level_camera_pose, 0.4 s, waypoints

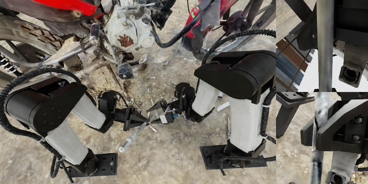R -10 522 189, -95 16 -26, -30 -57 77, 53. L -30 486 153, 96 6 -27, 25 -62 75, 12. Camera 761, -11 84 53, 99 13 0
R497631297405516474470443577053 L493622288596506473525438575012

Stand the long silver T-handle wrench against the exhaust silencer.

R512630300405518475469451581054 L465620302598504521484447583000
